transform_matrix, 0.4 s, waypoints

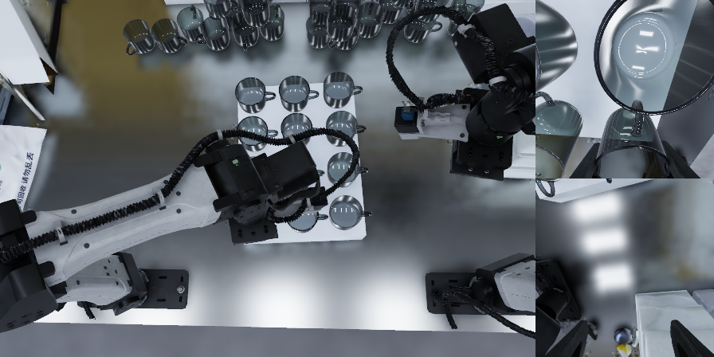R 203 -230 191, 1 0 -100, 99 -15 1, 74. L 118 82 100, 1 -1 -100, -99 -17 -1, 52. Camera -15 8 851, 25 7 -96, 2 -100 -7
right matrix: 0.151 0.988 0.007 0.203 0.988 -0.151 0.004 -0.230 0.005 0.006 -1.000 0.191; gripper: 0.074
left matrix: 0.165 -0.986 0.012 0.118 -0.986 -0.165 -0.008 0.082 0.010 -0.011 -1.000 0.100; gripper: 0.052

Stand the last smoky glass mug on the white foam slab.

right matrix: 0.151 0.988 0.005 0.203 0.988 -0.151 0.004 -0.230 0.004 0.004 -1.000 0.191; gripper: 0.075
left matrix: 0.165 -0.986 0.009 0.117 -0.986 -0.165 -0.009 0.082 0.010 -0.008 -1.000 0.100; gripper: 0.064
